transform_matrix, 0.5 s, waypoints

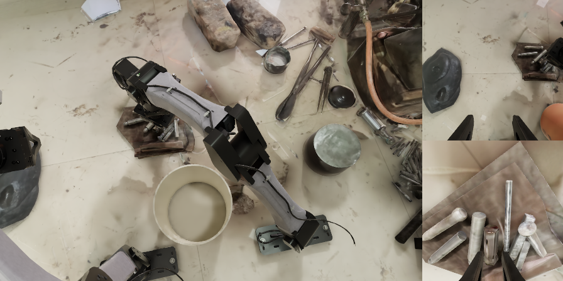R 391 99 47, 8 6 -99, -60 -79 -10, 22. L 265 324 315, 48 0 -88, -1 -100 -1, 45. Camera 41 11 787, 33 -7 -94, -20 -98 0
right matrix: 0.795 -0.600 0.082 0.391 -0.605 -0.794 0.057 0.099 0.031 -0.095 -0.995 0.047; gripper: 0.022
left matrix: 0.876 -0.013 0.483 0.265 -0.014 -1.000 -0.001 0.324 0.483 -0.006 -0.876 0.315; gripper: 0.045

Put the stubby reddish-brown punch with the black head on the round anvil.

right matrix: 0.789 -0.613 0.044 0.391 -0.614 -0.787 0.058 0.104 -0.001 -0.073 -0.997 0.025; gripper: 0.021
left gripper: 0.046
